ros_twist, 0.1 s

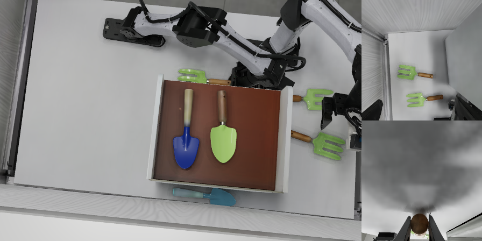R 125 120 20, 2 -39 -92, 100 4 0, 22. L 274 389 321, 48 -1 -88, 0 -100 1, 92. Camera 484 9 1367, -15 -2 -99, -16 99 0

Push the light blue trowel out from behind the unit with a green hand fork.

right_twist: {linear: {x: -0.020, y: -0.177, z: 0.194}, angular: {x: -0.13, y: -0.28, z: -0.19}}
right_gripper: {position: 0.000}
left_twist: {linear: {x: 0.000, y: 0.000, z: 0.000}, angular: {x: 0.00, y: 0.00, z: 0.00}}
left_gripper: {position: 0.092}
